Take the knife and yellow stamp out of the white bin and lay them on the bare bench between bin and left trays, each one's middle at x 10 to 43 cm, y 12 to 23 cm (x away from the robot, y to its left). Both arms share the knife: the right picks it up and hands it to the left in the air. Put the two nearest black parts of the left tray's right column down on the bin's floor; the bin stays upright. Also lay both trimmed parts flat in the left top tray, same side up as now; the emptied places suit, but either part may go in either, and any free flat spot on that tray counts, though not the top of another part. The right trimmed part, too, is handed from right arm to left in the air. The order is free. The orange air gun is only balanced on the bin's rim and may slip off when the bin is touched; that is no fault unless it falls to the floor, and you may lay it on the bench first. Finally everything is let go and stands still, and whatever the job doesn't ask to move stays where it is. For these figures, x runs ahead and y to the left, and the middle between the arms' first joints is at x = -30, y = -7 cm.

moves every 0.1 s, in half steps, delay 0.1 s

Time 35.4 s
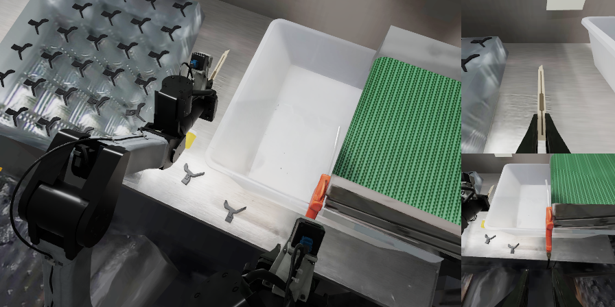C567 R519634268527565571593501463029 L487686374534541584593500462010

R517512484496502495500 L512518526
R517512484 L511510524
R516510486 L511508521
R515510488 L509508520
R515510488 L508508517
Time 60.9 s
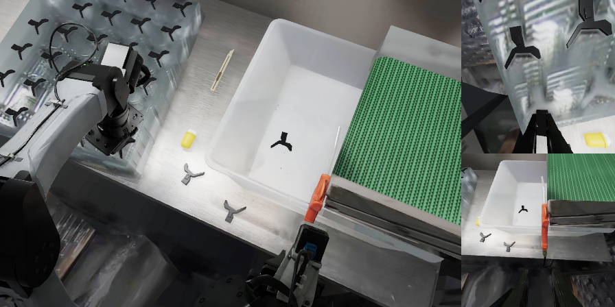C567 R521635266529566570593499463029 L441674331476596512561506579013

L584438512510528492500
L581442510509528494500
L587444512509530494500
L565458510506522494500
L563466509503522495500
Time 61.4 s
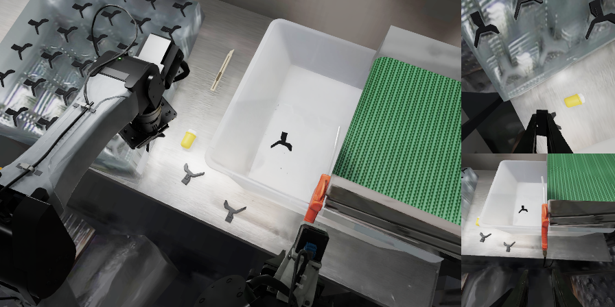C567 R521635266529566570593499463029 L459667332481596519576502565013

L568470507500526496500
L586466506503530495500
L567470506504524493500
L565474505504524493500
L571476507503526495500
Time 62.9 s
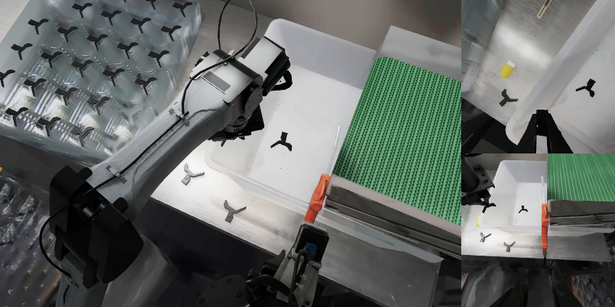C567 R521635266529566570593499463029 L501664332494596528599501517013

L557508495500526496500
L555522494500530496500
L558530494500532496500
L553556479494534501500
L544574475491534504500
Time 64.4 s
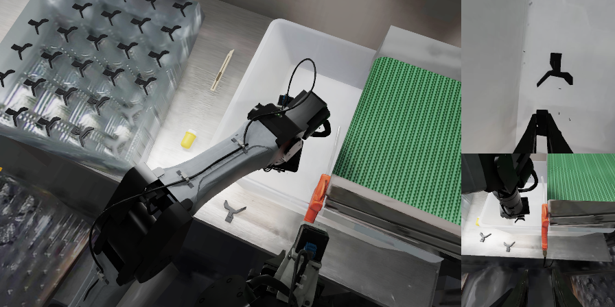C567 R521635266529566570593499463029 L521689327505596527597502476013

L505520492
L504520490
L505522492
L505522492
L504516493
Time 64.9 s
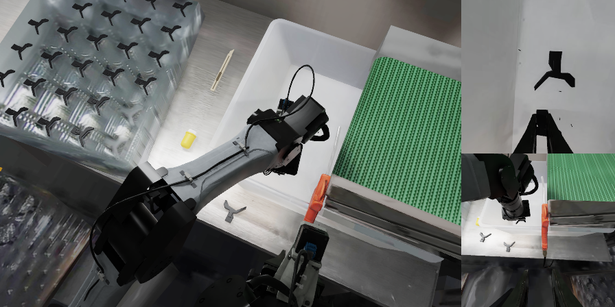C567 R521635266529566570593499463029 L521693327506596527597501476013

L504510493
L503504495
L505504496
L505504496
L505502496
L505502496
L506504494
L505502496
L505502496
L505504496
L505502496
L505502496
L505502496
L505502496
L505502496
L505502496
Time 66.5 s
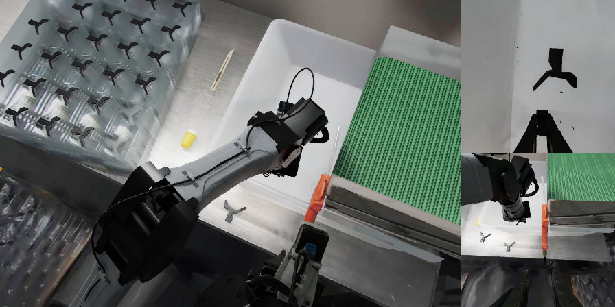C567 R521635266529566570593499463029 L521694326505596527597501476013

L504502498
L504502498
L504502498
L504502498
L504502498
L502502497
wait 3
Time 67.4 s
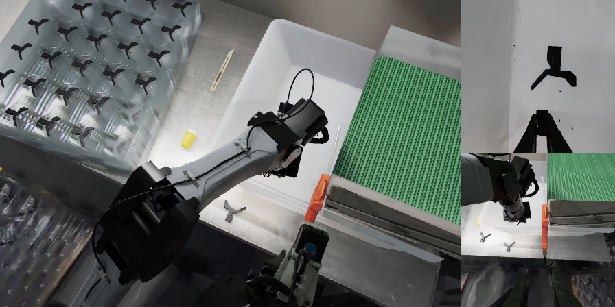C567 R521635266529566570593499463029 L522694326506596526597500475013

L500498500498500499521
L500498500500500500521
L500498500500500500512
hold
hold
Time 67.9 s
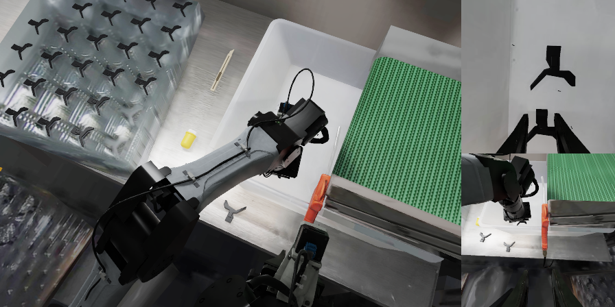C567 R521635266529566570593499463029 L522694326506597525597500475033

hold
L501486503
L501474506
L502440513503502499500
L507406523509502494500
L494378525519508488506
L473360521527512484506
L449338511537518478500
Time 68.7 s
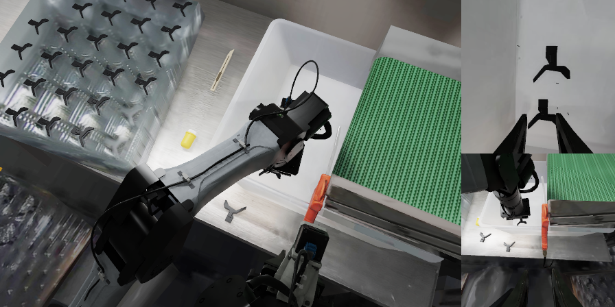C567 R521635266529566570593499463029 L521688325506597525596501472037

L457364513530512481500
L441374508530512486500
L430416499529514487500
L410438489530516490500
L413440488528516489500
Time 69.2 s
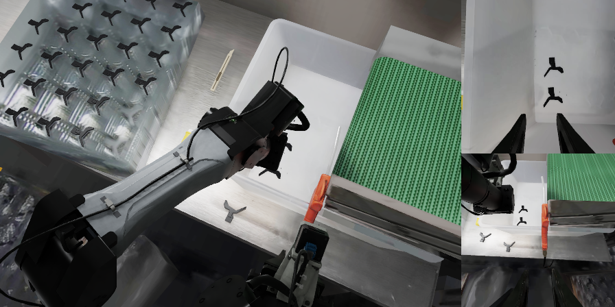C567 R521635266529566570593499463029 L510668325521588542592496462038

L415448485528516489500
L415462482526516488500
L409472476525516490500
L435472483519514493500
L441476482520516491500
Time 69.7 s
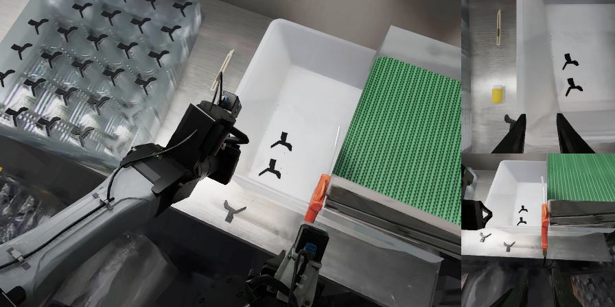C567 R521635266529566570593499463029 L494665322530580553589496455038

L438480483525518487500
L421486475525518487500
L433502472526520488500
L447522472527522486500
L460534470522522490500
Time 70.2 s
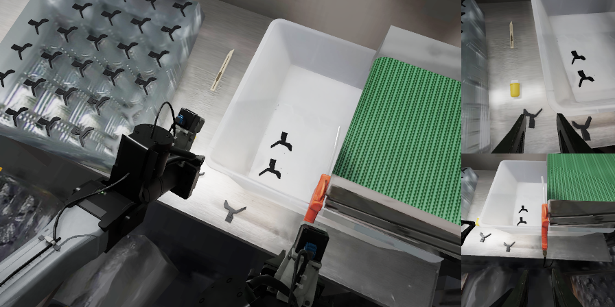C567 R521635266529566570593499463029 L479667318542565563585497447038

L472550473517518492500
L484552483517518492500
L486564484513514494500
L489576488504510498500
L492570490498508499500
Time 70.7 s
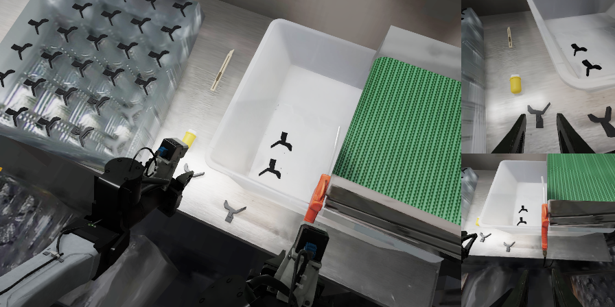C567 R521635266529566570593499463029 L475679316550556566580500440038

L495554497
L494540499
L494532499
L493522500
L494516501
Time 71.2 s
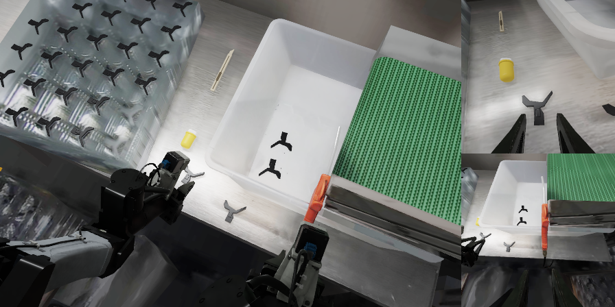C567 R521635266529566570593499463029 L474691315552557564578499438038

L495512504
L495512504
L493512503
L494512501
L494510501
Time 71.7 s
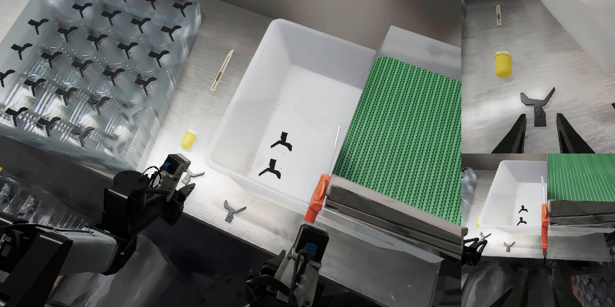C567 R521635266529566570593499463029 L474694316552556565578499438038

L494506501
L492506497
L492506497
L492506497
L492506497
L492504497
L493504496
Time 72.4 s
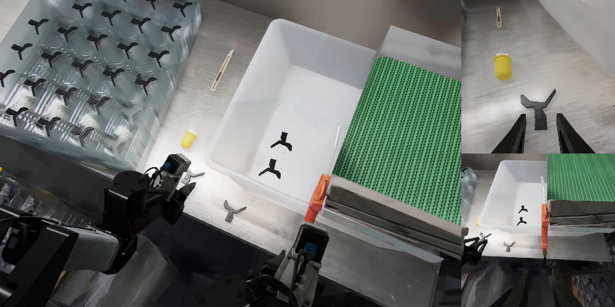C567 R521635266529566570593499463029 L475694316553555565578500437038

L493504496
L493506496
L493506496
L493506496
L493506496
L493506496
L493506496
L495506497
L495504497
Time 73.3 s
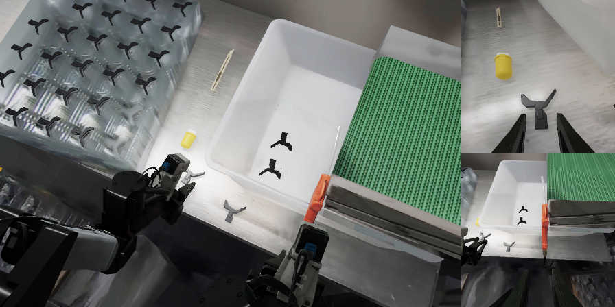C567 R521635266529566570593499463029 L474694316553555565578499437038

L495504497
L495504497
L495504497
L495504497
L495504497
L495504497
L495504497
L497504498
L497504498499498502494
L497504498499498502494
L497504498499498502488
L500504496499500502488
L501504494497500501488
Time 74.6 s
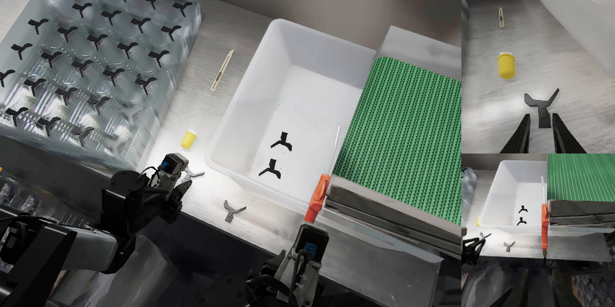C567 R521635266529566570593499463029 L473694317552555566579500438023

L504504493497502501488
L504504493498502499489
L506504494498502499492
L507504493498502499492
L507504493498504499495
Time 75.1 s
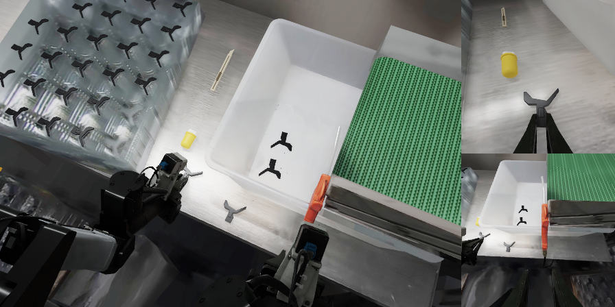C567 R521635266529566570593499463029 L473694317551555566579500439012

L506504494497502501495
L505492492497502501504
L505480489
R493510507503500499510 L499448490
R487522513504502498510 L495424492502498497500
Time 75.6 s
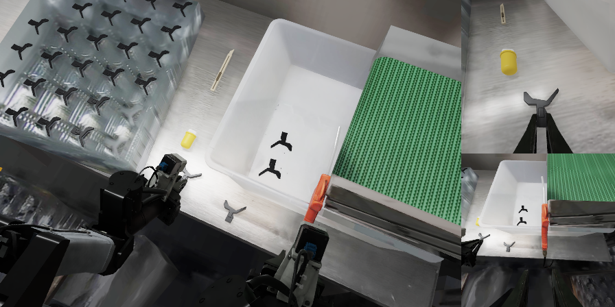C567 R521635267529565570593500463034 L472694314550559563579498439012

R488524511502502497505 L502422504510498495500
R481548516501504494500 L497402524517492492500
R469562528506504494500 L485398531513486494500
R466572528504506493500 L484382542519484493500
R469576528504508493500 L481368568527480491500
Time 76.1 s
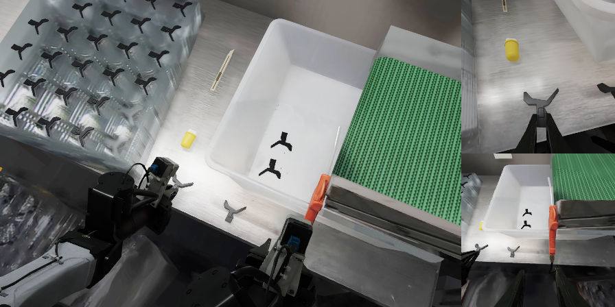C567 R516643272530562573592500462038 L467686310546564561582496443013

R468574529507508493500 L473378573526476493500
R467576531507508493500 L466388573520474494500
R468578529507508493500 L461402582520474494500
R468578529508508491500 L458410594522474495500
R467578527508510491500 L457422596519474495500
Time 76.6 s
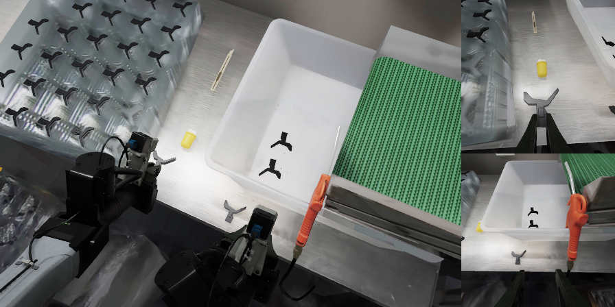C567 R509655280533557575591500459038 L460676319537562569589498455013

R469580528508510491500 L454438596517474496500
R469580528509508494500 L453440598517474496500
R471578527509508494500 L452440600517474499500
R478582524505506492500 L455444599518476497500
R482586524504506493500 L459450597520478498500
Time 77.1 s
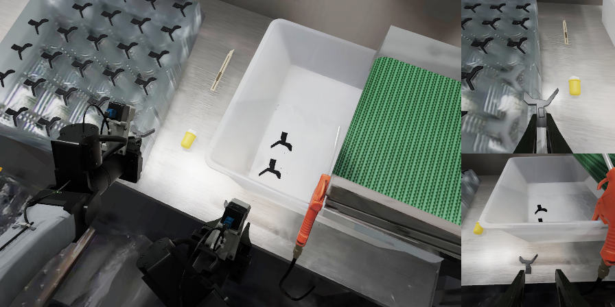C567 R501671289538550577590500455038 L448674334523562575596499472013

R485582524503504495500 L461456589517480499500
R493578519501504494500 L475472574515486498500
R499568513499502494500 L486478564518490497500
R501558510499502494500 L493482552517492499500
R505550508 L498482546515494498500
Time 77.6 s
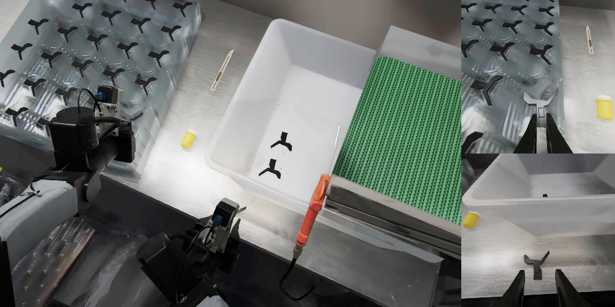C567 R498685293539548578589501455038 L443678343516561577598499480012

R508546505497502493500 L498478541514496500500
R510538504497502493500 L497476538513496498500
R511534502496502495500 L498478534513496498500
R509532501 L499484532513496498500
R509532501 L500488531510496499500
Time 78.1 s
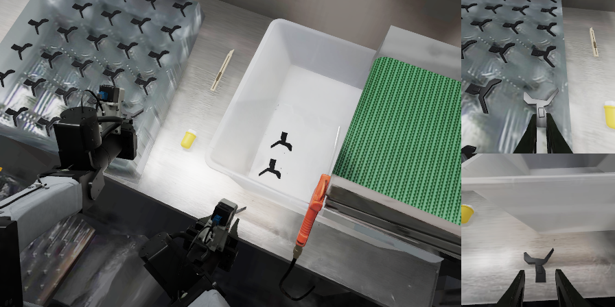C567 R498689294540548578589501454038 L443680345516559579598499481012

R507534500 L500494526507498500500
R507534500 L501498522506498499500
R508530498 L502498520
R508524498 L501498517
R508518498 L500496514
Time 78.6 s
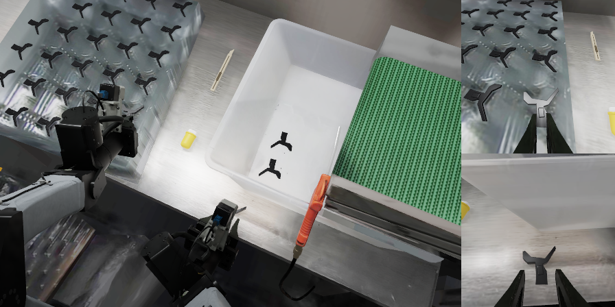C567 R498692295540548578589501454039 L443680347516556581598500481012

R508518498 L500498514
R507518497 L500496514
R507518497 L500496514
R507518497 L500496514
R507518497 L500496514
R507518497 L500496514
R507518497 L500496512
R507514497 L500496512
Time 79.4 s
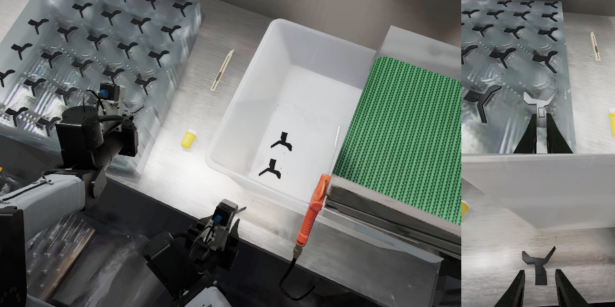C567 R498694295540548578589500454039 L443680348516556581598500481012

R505508496 L499496509
R504506498 L499496509
R504506498 L500496507
R504506498 L500496507
R504506498 L500496507
R504506498 L500496507
R504506498 L500496507
R504506498 L500496507
R502506497 L500496504
R502506497 L500496504
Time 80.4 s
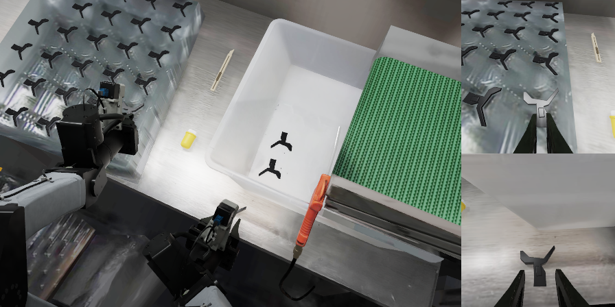C567 R498694295541548578589500454039 L443680349516556581598499482012

R502506497 L500496504
R502506497 L500496504
R502506497 L500496504
R502506497 L500496504
R502506497 L501496503
R502506497
R502506497
R502506497498500499494 L501496503502498501517
R502506497498498499494 L501498503502498501517
R502506497498498499488 L499498502502500501510
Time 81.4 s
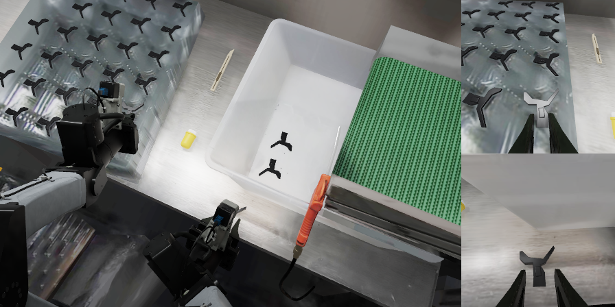C567 R499694295541547578588500453033 L442680349515556581598499482028

R500506496497498498488
R499506497497498498488
R499506497496498500488
R499506497496498500489
R497506498497498501491
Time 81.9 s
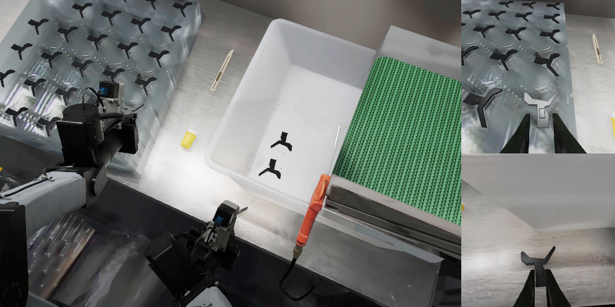C567 R499694295542547578588499453013 L442680349515556581598499482028

R497506498497498501492
R497506498497498501495
R497506498497498501495
R498492496497498501504 L501484498
R496480495 L499472497
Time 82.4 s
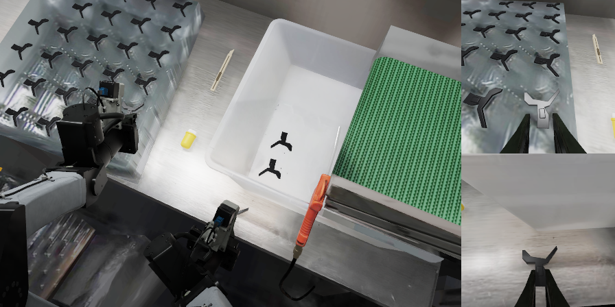C567 R499694295542547578588499453013 L442680349515556582598499482028

R490452496500496500500 L501444494497500501500
R483424497502492501500 L505416489496502502500
R461408506510482499500 L517402487491506506500
R442396518522472499500 L530388493492508509500
R428398521525464494500 L547384496491514511500
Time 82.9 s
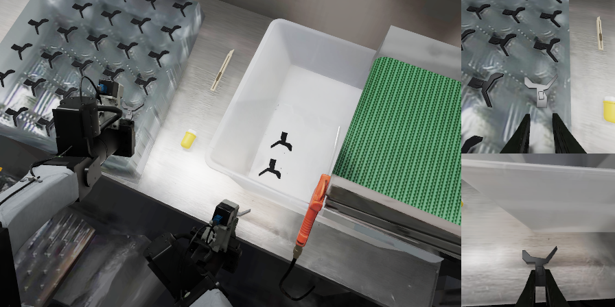C567 R498688295539546580591496458013 L443677343513572568598499483028

R424410516523458486500 L554392493485516512500
R422414515522454480500 L553400491483516513500
R423416514522452476500 L553406491483516513500
R421420514520452475500 L553418491480514513500
R419424516520452475500 L552434488474514512500
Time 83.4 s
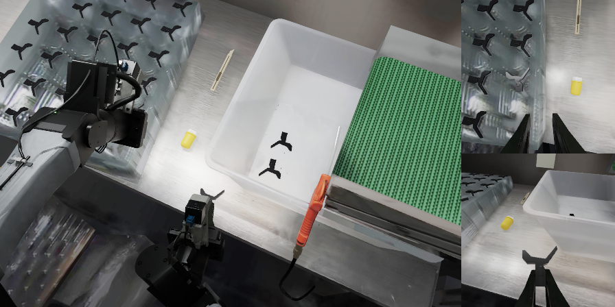C567 R487679299521531593598494480013 L452665337512587548596502473028

R420434523520450475500 L553440486471514513500
R423446530520450475500 L553440486472514511500
R431464539519452474500 L556440485475512510500
R437468553518456476500 L557444481476512509500
R451460552516468486500 L553462479482508506500
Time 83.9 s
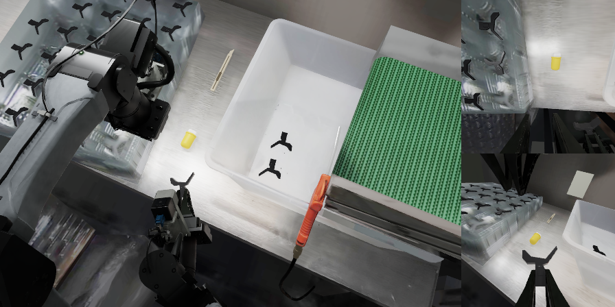C567 R475673304497519598598480507013 L461657329504598517592503462028

R457448542515476495500 L548480480492504502500
R463444529514484504500 L540490478496500500500
R468446525513488506500 L532490480498498499500
R475448522512492507500 L526486485500498500500
R478450520511494509500 L520488487
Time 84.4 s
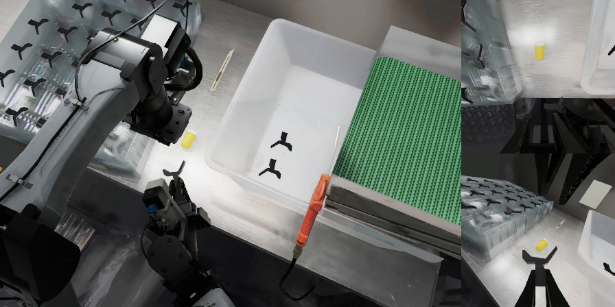C567 R472673309488518597594472517013 L469656324501600507591502458028

R481452516513496510500 L519490488
R482452514511496509500 L517492487
R482452514511498509500 L516494486502498497500
R483452516510498511500 L513496482
R483452516510498511500 L513496482
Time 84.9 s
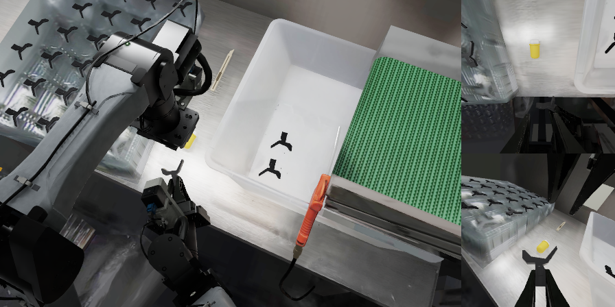C567 R472673309486518597594471519013 L471658322500600506591503458028

R484452514510498511500 L511492486
R484452514510498511500 L509484489
R484452514510498511500 L507480493505498496500
R484452514510498511500 L507480493505500496500
R484452514510498511500 L507480493505500496500
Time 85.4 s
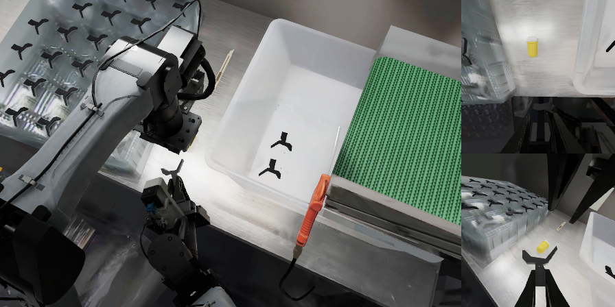C567 R471672309486518597594471519013 L472659321499600505591503459028

R486458510509498508500 L507480493505500496500
R491468506507498507500 L507480493505500496500
R496476502506500506500 L507480493505500496500
R496478502504500505500 L507480493505500496500
R498478503504500505500 L504480493505500496500
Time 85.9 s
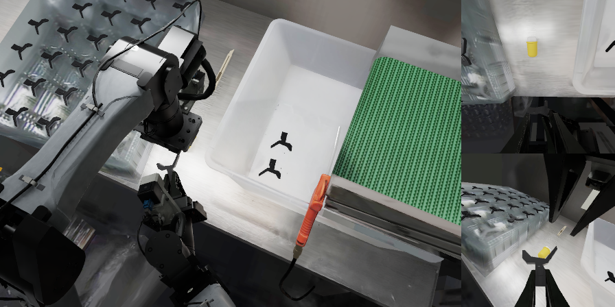C567 R470670311485515598594473519013 L472659321499600505591503458028

R498476503506500506500 L503482495
R496478502504500505500 L500484496
R496478502504500505500 L500488496
R496478502504500505500 L502490497
R498478503504500505500 L500490496
R499478502504500505500 L502490497
R499478502504500505500 L502490497
R499478502504500505500 L500490496
R497478501504500505500 L500490496
R499478502504500505500 L500490496
R499480502504500505500 L500490496
R497480501504500505500 L500490496
R497480501504500505500 L500492496
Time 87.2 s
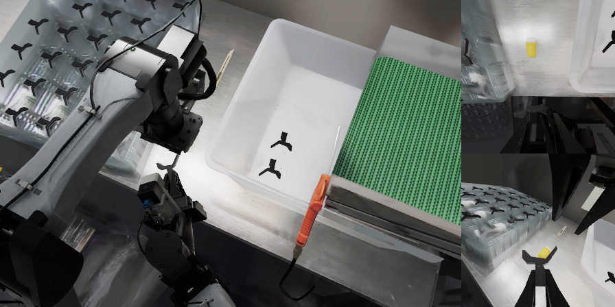C567 R470670311485515598594473519013 L473657321500600506591502459028

R497478501504500505500
R497480501504500505500
R497478501504500505500
R497480501504500505500
R497480501504500505500
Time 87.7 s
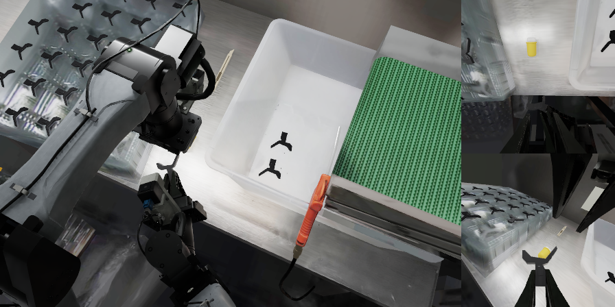C567 R470670311485515598594473519013 L472656320500600507591502459028

R497480501504500505500 L500516500499502502495
R497480501504500505500 L499530497497502501495
R497480501504500505500 L499536494497504501500
R497480501504500505500 L497528493
R499480502504500505500 L499520494500506500500
R499482502 L499512497
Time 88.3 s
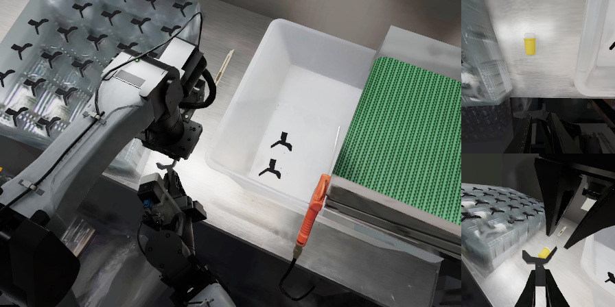C567 R470669311485515598594473519013 L472663319499600505591503459024

R499484502 L501512498500506500500
R500486500 L501514498500506500500
R500486500 L501514498500506500500
R498486499 L501512498500506500500
R500488500 L500504500
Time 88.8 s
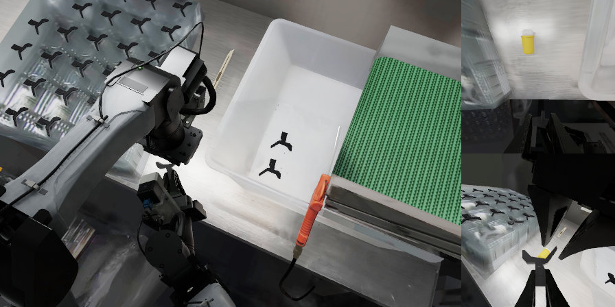C567 R470669311485514598595474519013 L472667318499600504590503457024

R500488500
R500488500 L501498503
R500488500 L502496504
R500488500 L501498503
R500488500 L501498503
R500490500 L501498503
